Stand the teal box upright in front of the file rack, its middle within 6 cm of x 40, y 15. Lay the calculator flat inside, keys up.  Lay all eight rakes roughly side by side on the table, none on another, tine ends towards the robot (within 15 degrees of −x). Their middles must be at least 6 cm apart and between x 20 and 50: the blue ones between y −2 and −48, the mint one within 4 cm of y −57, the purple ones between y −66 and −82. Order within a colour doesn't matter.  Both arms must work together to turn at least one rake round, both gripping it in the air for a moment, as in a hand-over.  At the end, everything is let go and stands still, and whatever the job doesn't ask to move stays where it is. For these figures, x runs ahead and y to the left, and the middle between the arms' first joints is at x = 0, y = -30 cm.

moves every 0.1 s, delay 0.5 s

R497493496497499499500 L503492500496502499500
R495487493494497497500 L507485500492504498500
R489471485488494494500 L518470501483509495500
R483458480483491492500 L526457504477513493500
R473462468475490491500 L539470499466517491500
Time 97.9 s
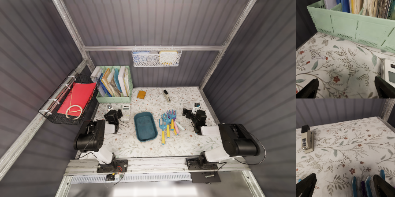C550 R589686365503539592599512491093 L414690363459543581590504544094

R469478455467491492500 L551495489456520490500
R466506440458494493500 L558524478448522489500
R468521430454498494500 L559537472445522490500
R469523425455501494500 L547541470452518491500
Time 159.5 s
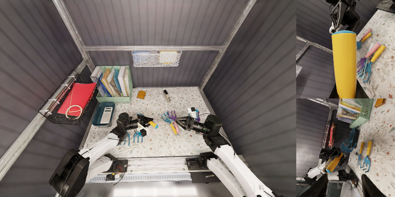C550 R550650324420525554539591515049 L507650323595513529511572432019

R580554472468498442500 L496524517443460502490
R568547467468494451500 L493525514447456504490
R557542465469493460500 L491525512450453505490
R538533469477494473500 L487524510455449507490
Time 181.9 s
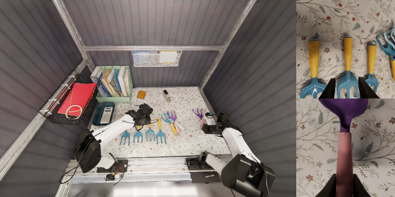C550 R607685320499592539600502498024 L488677334517591537598479506039

R416455515516496547490 L507487489515529496500
R416450510514493548490 L514478491523541495500
R417445502509488549490 L519472490531550495500
R418443495505485548490 L523466492537555495500
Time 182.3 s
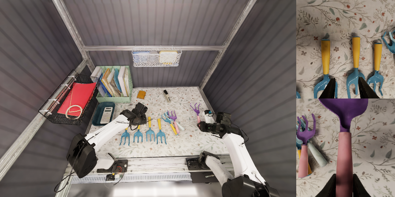C550 R587675322476580555596528500024 L484676333518592535598480503039

R420439486500480546490 L524465492543556497500
R422436480498476545490 L524464491547556499500
R427437472493472542490 L524462489552554500520
R430439465491469539490 L523460488555552501520
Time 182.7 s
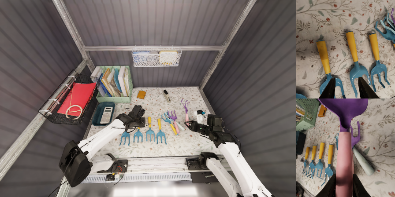C550 R560668322441557557574567509024 L485672329531586541593481470039

R440440461491468534490 L521458486559549502519
R448441459492468530490 L520456485562546502510
R463446467495474525490 L518456482565543503505
R473451472499479521490 L517457480566540503500
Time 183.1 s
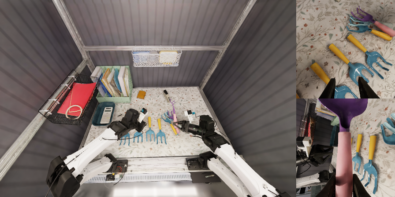C550 R536657315412530536537592513024 L491664326555568548564502424048

R485458482504487517490 L514457477568536503500
R491464488507492513490 L512458476569533503500
R496470493508496510490 L510462475565528502500
R498476496509498508490 L508464476561525501500
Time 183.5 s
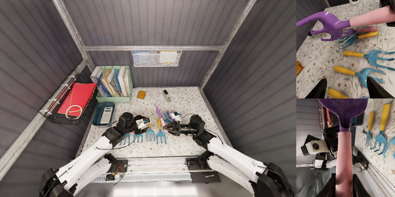C550 R519649303401511502510599497024 L497654322574546549526548416067

R498479498509499507490 L505471479550520500500
R498481498509499507490 L503476482541516499500
R498482499508499506490 L502482485528511498500
R498482499508500506490 L501488488519508498500
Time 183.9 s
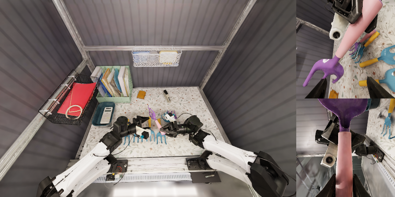C550 R515644299400501491502600493024 L501645315588522543499589455067

R498483499508500505490 L500492490512506498500
R498483499509500506490 L499495491508505498500
R498483499509500506490 L499497492506504498500
R498483499509500506490 L498497492504504498500
